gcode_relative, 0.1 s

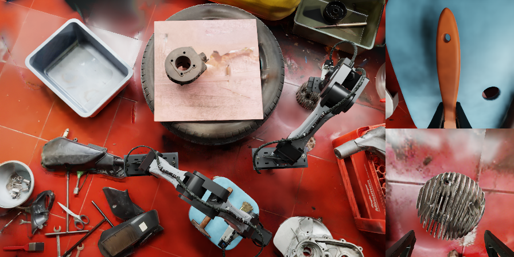R 303 -478 114, 17 -3 -99, -26 -96 -1, 86. L -234 -72 140, 1 2 -100, 67 74 2, 16. Camera -159 97 1549, 22 -1 -98, -5 -100 0

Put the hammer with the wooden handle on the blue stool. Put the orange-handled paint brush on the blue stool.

T1 G91 G1 X0.0 Y0.0 Z0.0 A0.0 B0.0 C0.0 S87.6
T2 G91 G1 X0.0 Y0.0 Z0.0 A0.0 B0.0 C0.0 S0.0
